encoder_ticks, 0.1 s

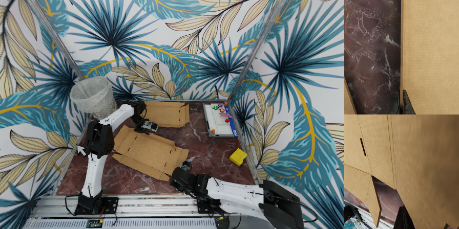R joints 65 63 19 -13 -1 87, 102 -79 18, 21 51 -84, -32 -77 -55, 0. L joints -20 135 118 -76 25 91, 394 87 51, -21 -37 -90, -93 37 7, 3. Camera -38 -64 798, 62 -1 -78, -1 -100 1
2787,2760,2260,1904,2040,3041,0,1818,3583,3390,1179,2328,3083,3

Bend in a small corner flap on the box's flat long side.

2779,2782,2302,1906,2035,3033,0,1818,3583,3391,1179,2328,3083,0
